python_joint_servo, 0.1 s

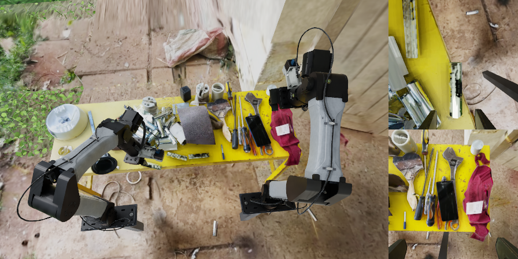R joints -12 78 98 -84 -5 -12, 275 -354 299, 44 0 -90, 2 -100 1, 92. L joints -27 85 56 -59 19 82, 194 151 81, -12 -29 -95, -94 33 1, 40. Camera -133 -22 948, 45 -3 -89, -9 -100 -2
right.servo_j([-0.209, 1.355, 1.703, -1.472, -0.089, -0.213])
right.gripper.move(0.092)
left.servo_j([-0.473, 1.479, 0.970, -1.035, 0.326, 1.434])
left.gripper.move(0.040)

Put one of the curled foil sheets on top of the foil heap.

left.servo_j([-0.483, 1.485, 0.967, -1.030, 0.344, 1.450])
